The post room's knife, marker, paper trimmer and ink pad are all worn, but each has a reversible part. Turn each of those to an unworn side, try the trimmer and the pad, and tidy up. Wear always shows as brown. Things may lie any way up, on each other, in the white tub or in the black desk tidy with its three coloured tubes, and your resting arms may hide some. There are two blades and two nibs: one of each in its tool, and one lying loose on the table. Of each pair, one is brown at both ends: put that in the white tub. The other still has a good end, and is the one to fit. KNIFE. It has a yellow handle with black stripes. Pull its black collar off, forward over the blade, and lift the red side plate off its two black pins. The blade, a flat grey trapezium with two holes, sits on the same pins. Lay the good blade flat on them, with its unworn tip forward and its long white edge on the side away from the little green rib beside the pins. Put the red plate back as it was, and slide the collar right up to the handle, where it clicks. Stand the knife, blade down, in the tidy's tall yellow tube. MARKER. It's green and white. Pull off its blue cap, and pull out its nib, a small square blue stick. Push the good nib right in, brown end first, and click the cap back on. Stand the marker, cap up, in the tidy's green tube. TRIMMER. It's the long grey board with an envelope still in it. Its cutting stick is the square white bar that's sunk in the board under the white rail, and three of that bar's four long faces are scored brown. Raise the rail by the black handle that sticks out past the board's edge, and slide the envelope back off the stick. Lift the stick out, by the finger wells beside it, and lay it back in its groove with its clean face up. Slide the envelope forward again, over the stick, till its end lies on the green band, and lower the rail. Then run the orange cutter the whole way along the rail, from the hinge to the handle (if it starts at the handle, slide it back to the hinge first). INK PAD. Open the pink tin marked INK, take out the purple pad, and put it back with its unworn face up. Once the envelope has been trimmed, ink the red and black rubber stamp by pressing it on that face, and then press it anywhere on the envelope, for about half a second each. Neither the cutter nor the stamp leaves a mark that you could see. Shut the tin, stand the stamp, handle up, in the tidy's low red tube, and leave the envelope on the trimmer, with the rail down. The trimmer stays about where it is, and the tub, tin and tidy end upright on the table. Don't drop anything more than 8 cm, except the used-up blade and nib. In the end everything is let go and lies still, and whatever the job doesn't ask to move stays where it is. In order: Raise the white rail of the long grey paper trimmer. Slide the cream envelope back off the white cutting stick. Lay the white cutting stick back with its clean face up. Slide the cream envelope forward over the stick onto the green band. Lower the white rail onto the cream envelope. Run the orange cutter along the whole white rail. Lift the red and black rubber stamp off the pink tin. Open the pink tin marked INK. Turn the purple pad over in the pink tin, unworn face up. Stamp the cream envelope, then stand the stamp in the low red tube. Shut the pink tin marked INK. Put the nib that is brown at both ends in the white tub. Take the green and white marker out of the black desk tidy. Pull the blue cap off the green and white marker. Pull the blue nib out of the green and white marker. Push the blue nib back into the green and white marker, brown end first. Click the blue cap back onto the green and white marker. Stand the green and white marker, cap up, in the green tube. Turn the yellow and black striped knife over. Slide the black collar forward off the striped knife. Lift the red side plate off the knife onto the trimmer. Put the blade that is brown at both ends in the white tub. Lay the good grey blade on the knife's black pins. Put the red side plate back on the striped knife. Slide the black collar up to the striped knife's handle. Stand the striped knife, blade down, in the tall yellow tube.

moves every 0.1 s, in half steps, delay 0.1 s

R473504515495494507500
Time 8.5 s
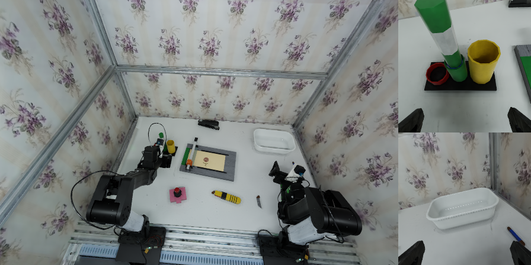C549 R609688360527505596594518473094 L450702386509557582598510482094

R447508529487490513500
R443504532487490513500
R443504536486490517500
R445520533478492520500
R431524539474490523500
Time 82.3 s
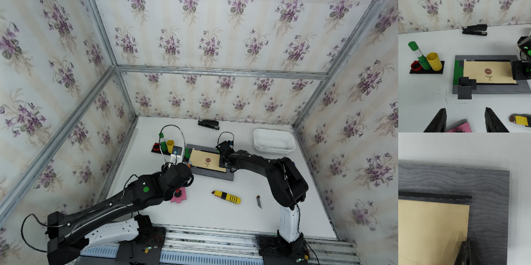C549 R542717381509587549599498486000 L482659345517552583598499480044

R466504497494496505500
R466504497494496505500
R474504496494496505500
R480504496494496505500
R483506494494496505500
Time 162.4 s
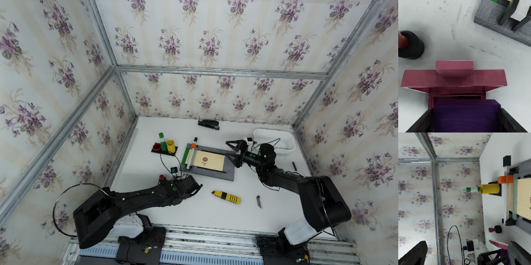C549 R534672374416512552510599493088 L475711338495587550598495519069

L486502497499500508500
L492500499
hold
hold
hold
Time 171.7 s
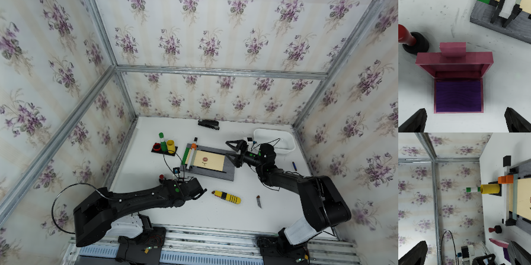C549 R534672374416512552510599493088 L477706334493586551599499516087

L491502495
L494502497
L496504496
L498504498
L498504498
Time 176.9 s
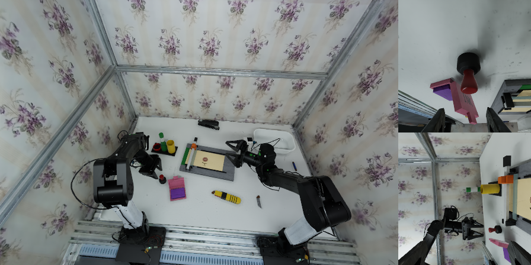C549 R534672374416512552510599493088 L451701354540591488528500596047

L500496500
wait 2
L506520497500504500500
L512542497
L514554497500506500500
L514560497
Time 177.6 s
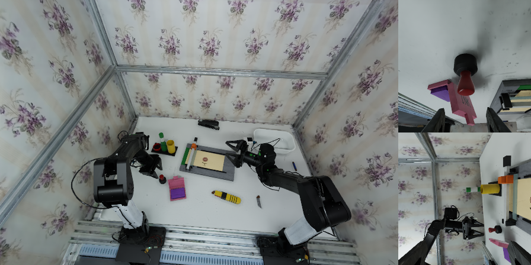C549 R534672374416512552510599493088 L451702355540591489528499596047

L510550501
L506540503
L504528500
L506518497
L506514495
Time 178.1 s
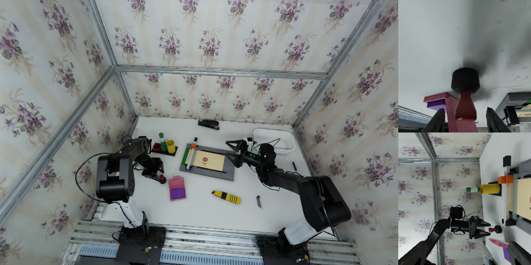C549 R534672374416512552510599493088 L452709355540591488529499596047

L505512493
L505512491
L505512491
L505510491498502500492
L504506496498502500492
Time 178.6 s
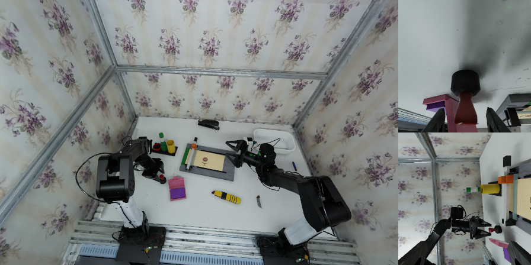C549 R534672374416512552510599493088 L452710355540591488530499595045

L500502498500502500484
L500500500500500500484
L500500500500500500484
L500500500500500500484
L498500500500500500486
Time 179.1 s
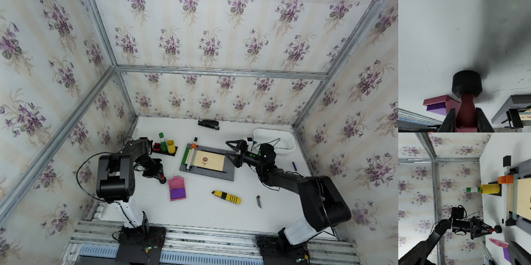C549 R534672374416512552510599493088 L452711354540591488530499595023

L500500500500500500486
L500500500500500500492
L500500500500500500492
L500492500500500500492
L500486500
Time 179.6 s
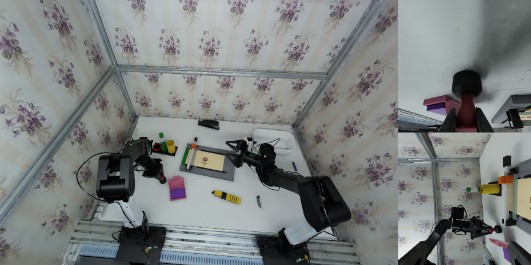C549 R534672374416512552510599493088 L452711354540591488530499595023

L500478500
L500470500
L498456500
L498444504
L500450504
L500458500
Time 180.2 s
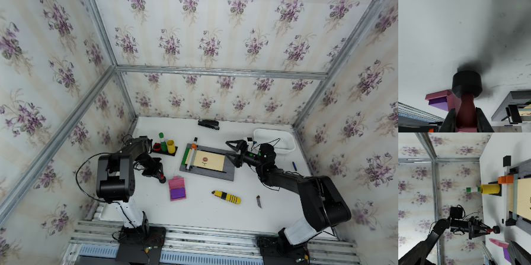C549 R534672374416512552510599493088 L452708354540591486530501595023

L500470498
L500476498
L500476502
L500476504
L498480504
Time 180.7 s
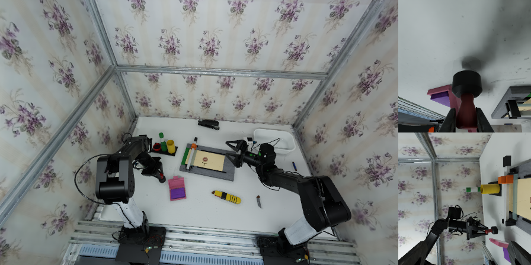C549 R534672374416512552510599493088 L452705354540590486530501595023

L498486504
L500496500
hold
hold
hold
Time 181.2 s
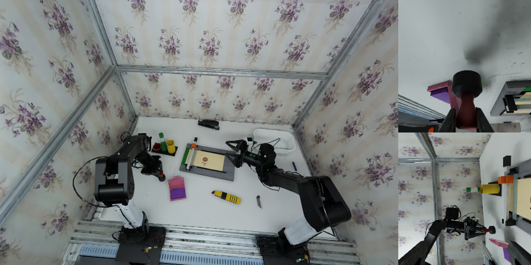C549 R534672374416512552510599493088 L452703354540591488530500595023

L500468500
L500434500
L502396498
L505378489
L517410470494502501490
L528448453490502499490
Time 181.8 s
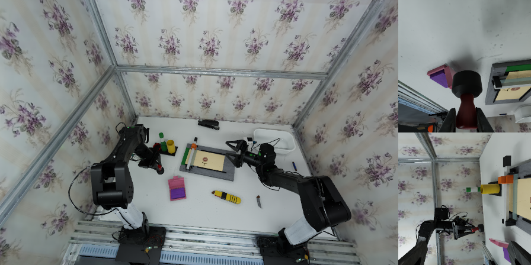C549 R534672374416512552510599493088 L452687357540591493531494595023

L537484444486502499490
L539500448488500499490
L542508452490498499490
L542508454494498499490
L542508460
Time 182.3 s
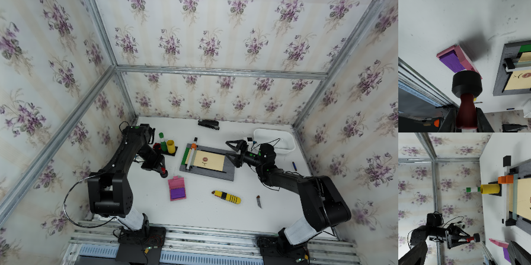C549 R534672374416512552510599493088 L460682348539591487534498594023

L541508466
L541508470
L542510472500496498490
L544510472
L544512472
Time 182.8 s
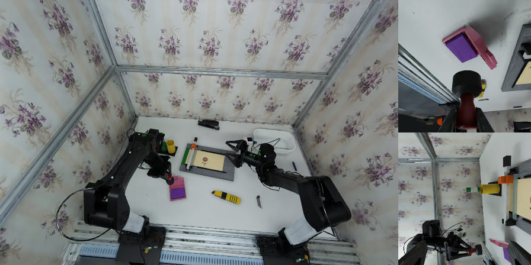C549 R534672374416512552510599493088 L468682339539591486536498593023

L534538481
L525558492
L516568500
L513548511
L512540517
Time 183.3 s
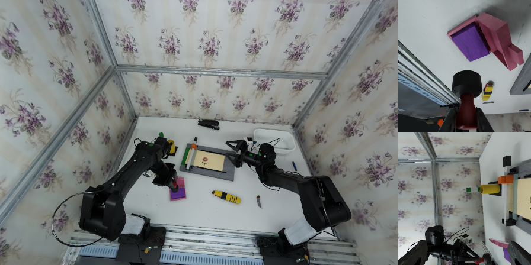C549 R534672374416512552510599493088 L473689333539591485535501594023

L510538517
L505542512
L505540508
L505536508
L505534508
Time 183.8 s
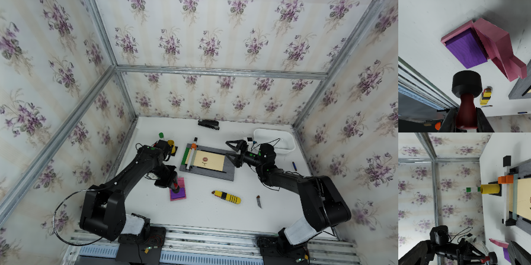C549 R534672374416512552510599493088 L474694334540591487534498594023

L505534508
L505534506
L505534506
L504528504
L504522504
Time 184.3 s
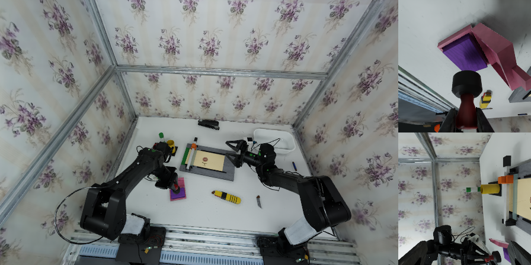C549 R534672374416512552510599493088 L474697335540591488534498594023

L504518504
L502518502
L502518502
L502514500
L502508500
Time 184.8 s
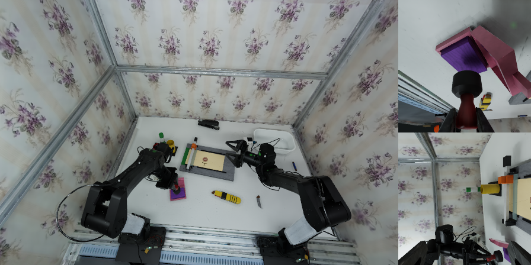C549 R534672374416512552510599493088 L474699335540591487534498594023

hold
hold
hold
hold
L500512498
L498524500498500502490
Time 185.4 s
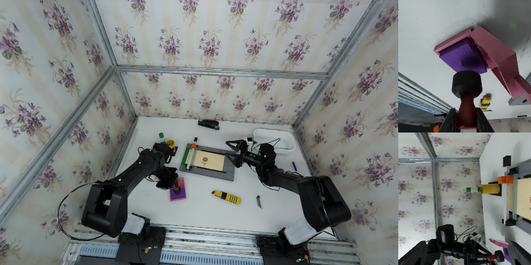C549 R534672374416512552510599493088 L474700336540591488534498594023

L498528500
L500526504
L501520506
L501516506
L499516506
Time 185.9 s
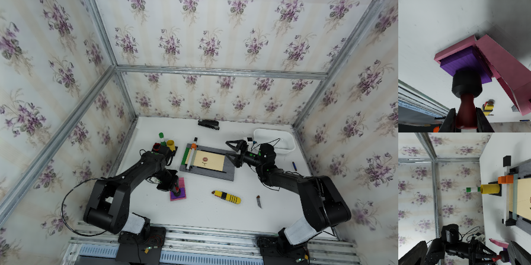C549 R534672374416512552510599493088 L474704335540591486534500594023

L498518504
L498520504
L498518502
L498518500
L496518500
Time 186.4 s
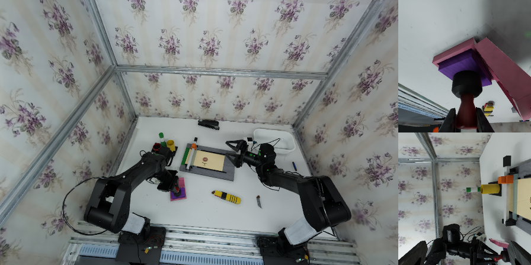C549 R534672374416512552510599493088 L474705335540590486534499594023

L496518500
L496518500
L496518500
L496518500
L496518500
L496518500
L494518501
L494518501
L496518500
L494518501
L494518501
L494518501
L494518501
L494518501
L496502500
L498486500
L498462500
L498438502
L498442504
L496458500
L493480493
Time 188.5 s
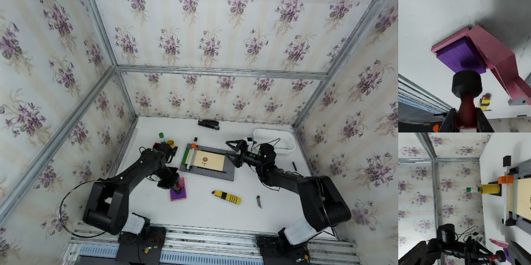C549 R534672374416512552510599493088 L475700336541590487534498594023

L493488495
L494488499
L494488503
L496488504
L496490504
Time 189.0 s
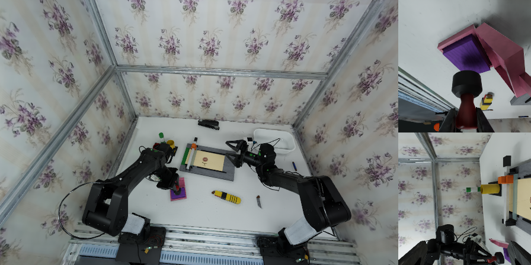C549 R534672374416512552510599493088 L475699335540590485534500594023

L498494504
hold
hold
hold
hold
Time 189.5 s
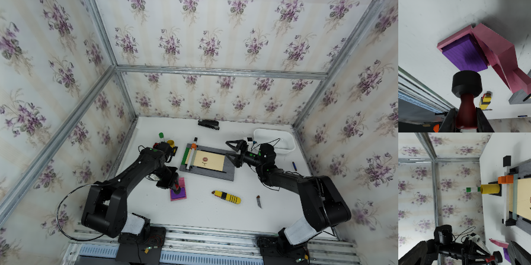C549 R534672374416512552510599493088 L474698335539591487534499594023

L500470500
L500438500
L514418519
L525418530498498500490
L538458541492496503490
L545502548488492503490
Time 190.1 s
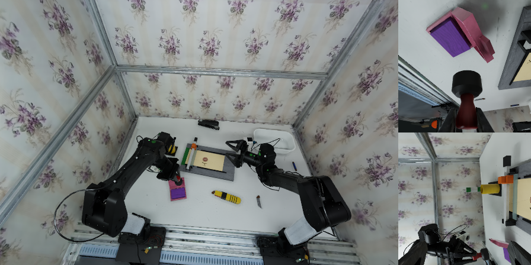C549 R534672374416512552510599493088 L478683341541591492534493594023

L545528552486492503490
L548530562492490503490
L554522577500490500490
L556518579502490498490
L556520581502492498490
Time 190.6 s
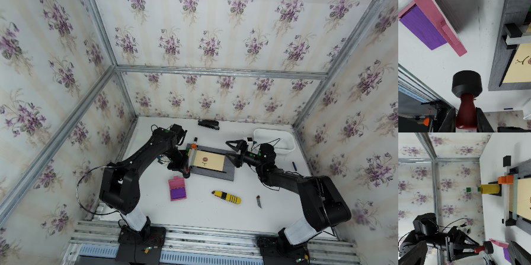C549 R534672374416512552510599493088 L487686352539591487531500595023

L556524579500492498490
L556526577500492500490
L555526575500492500490
L555526575500492500490
L553526573500492498490
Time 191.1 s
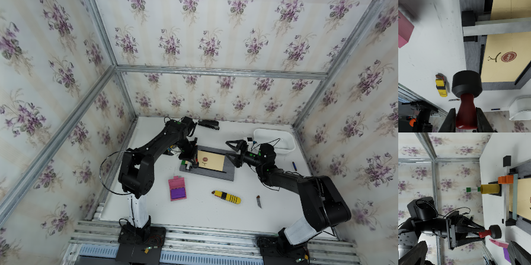C549 R534672374416512552510599493088 L498688367540591490527499596023

L553528571498492500490
L548530564496492500490
L541528554496494500490
L532528539494494503490
L518526522492496503490
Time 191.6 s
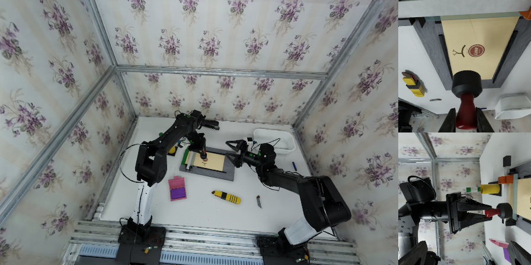C549 R534672374416512552510599493088 L509690381542590493523497597023

L511534513494496503490
L507540505494498503490
L505546506494498503490
L507550507494498503490
L507552507494500503490
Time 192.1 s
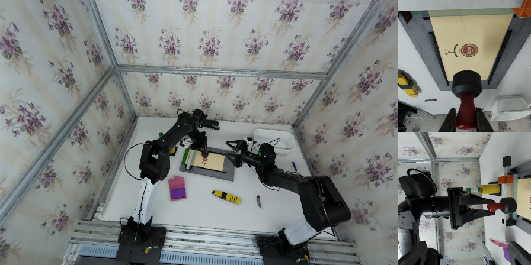C549 R534672374416512552510599493088 L510692384542590493521498598023

L507552507
L507550507
L507548507
L507542505
L504538502
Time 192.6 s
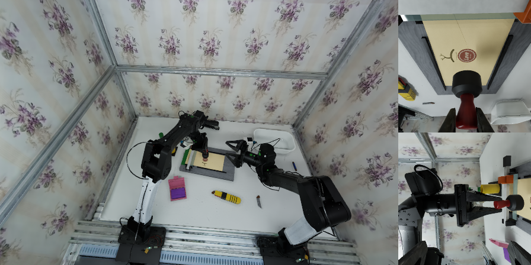C549 R534672374416512552510599493088 L511696385542591493521498598023

L504534500
L502534500
L502534500
L502534500
L500530498
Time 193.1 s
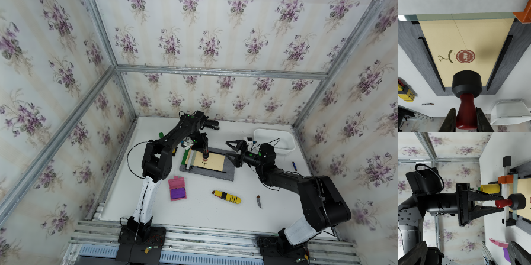C549 R534672374416512552510599493088 L512697386542591492521498598023

L500520498
L502506500
hold
hold
hold
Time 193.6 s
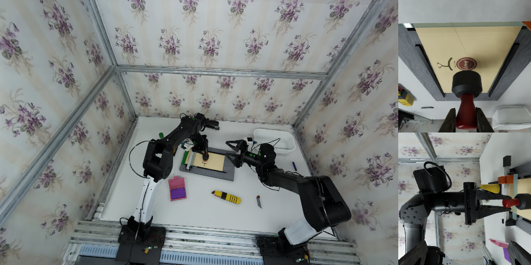C549 R534672374416512552510599493088 L512700386541591491521500598023

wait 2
L500512500
L502522500
L502530500
L502530500
L502526502
L500524500
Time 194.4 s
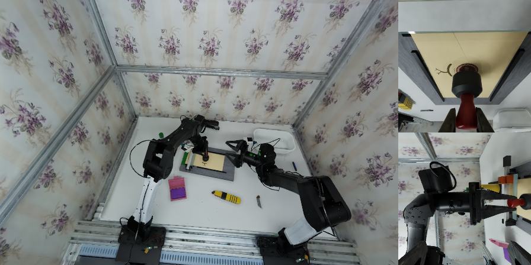C549 R534672374416512552510599493088 L512704386541591491521500598023

L500524500
L500524500
L500524500
L500522498
L498520498
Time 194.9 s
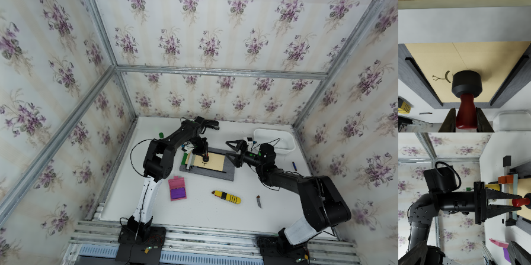C549 R534672374416512552510599493088 L512706386542591491521499598023

L498520496
L498520496
L498520496
L498520496
L498520496
L498520496
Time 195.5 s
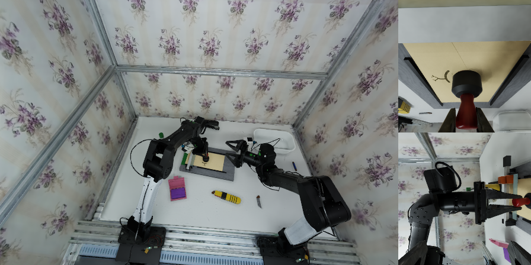C549 R534672374416512552510599493088 L512706386542590492521499598023

L498520496
L498520496
L498520496
L498520496
L498520496
L498520496
L498520496
L498520496
L498520496
L498520496
L498510498
L498498498
L498486498
L500474500
L500456500
L500440500
L498452496
L495470494
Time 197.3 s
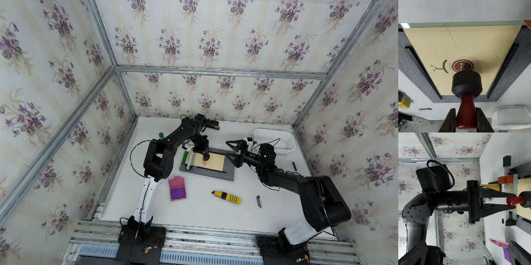C549 R534672374416512552510599493088 L513701387542590492521498598023

L491488491
L493488493
L496488496
L498488498
L498488500
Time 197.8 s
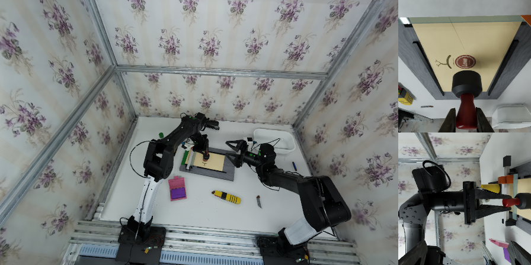C549 R534672374416512552510599493088 L513700386541591491521500598023

L498490500
L498496500
hold
hold
hold
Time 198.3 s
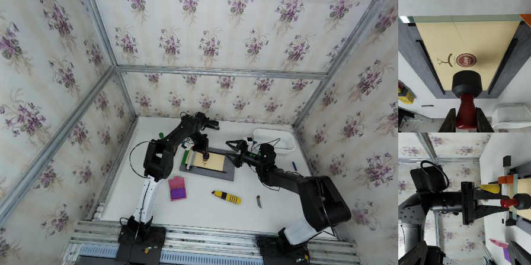C549 R534672374416512552510599493088 L512699386541591491521500598023

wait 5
R523504488502498484500 L479494492508512503490
R546508478503496470500 L458490484517524508490
R567508465506494457500 L441484473523536512490
R570504455507490451500 L431470474531542511490
R566512450507486447500 L428460483535544511490
R565522444503484443500 L426464485537546511490
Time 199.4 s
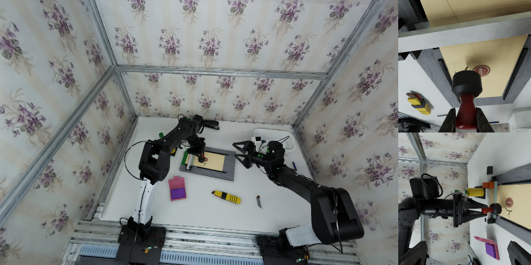C549 R545673372420526554529596496088 L505699380534594491536496593023

R567530439499482444500 L426472485535548513490
R568530437499482444500 L426480483533548513490
R570528435499484444500 L426480483534550515490
R572526435499484444500 L426478483536550515490
R574524435501486444500 L426476485536550515490
